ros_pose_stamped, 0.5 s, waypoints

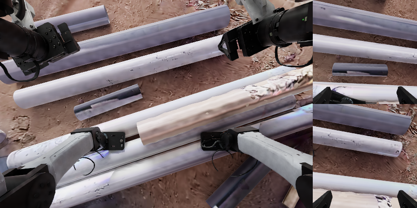R 283 -195 337, 40 16 -90, 43 -90 3, 95. L 242 277 338, 32 5 -95, 41 -91 9, 95. Camera 44 19 707, 17 1 -99, 0 -100 -1
right_pose: {position: {x: 0.2826, y: -0.1947, z: 0.3375}, orientation: {x: -0.950, y: -0.218, z: -0.220, w: 0.034}}
right_gripper: {position: 0.0946}
left_pose: {position: {x: 0.2422, y: 0.2770, z: 0.3378}, orientation: {x: 0.963, y: 0.213, z: 0.163, w: 0.010}}
left_gripper: {position: 0.0946}

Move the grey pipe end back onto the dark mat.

right_pose: {position: {x: 0.3040, y: -0.0567, z: 0.2542}, orientation: {x: -0.836, y: -0.508, z: -0.186, w: 0.093}}
left_pose: {position: {x: 0.2148, y: 0.2657, z: 0.2633}, orientation: {x: 0.854, y: 0.512, z: 0.092, w: 0.015}}
